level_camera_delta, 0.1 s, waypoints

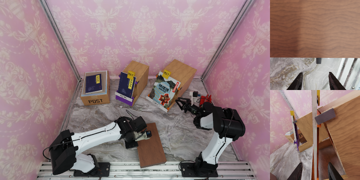R 301 742 521, -75 1 66, 60 43 67, 41. L -11 791 251, 15 99 5, 19 2 -98, 46. Camera 885, 0 77 63, 100 0 0

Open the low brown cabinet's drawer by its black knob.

R500500500500500500499 L498500496499500501499
